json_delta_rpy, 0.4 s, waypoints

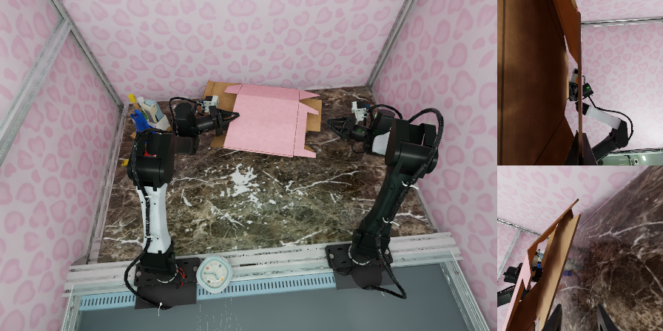R 465 -305 92, 61 77 -15, 26 -38 -89, 33. L 482 49 160, 23 -97 1, -4 1 100, 2. Camera -164 39 869, 52 -2 -85, -8 -100 -3

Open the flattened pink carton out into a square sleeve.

{"right": {"position": {"x": 39.0, "y": -0.9, "z": 7.8}, "rotation": {"roll": 22.2, "pitch": 12.8, "yaw": 0.0}}, "left": {"position": {"x": 1.6, "y": 2.7, "z": -16.3}, "rotation": {"roll": 0.5, "pitch": 2.5, "yaw": 1.1}, "grip": 0.00}}
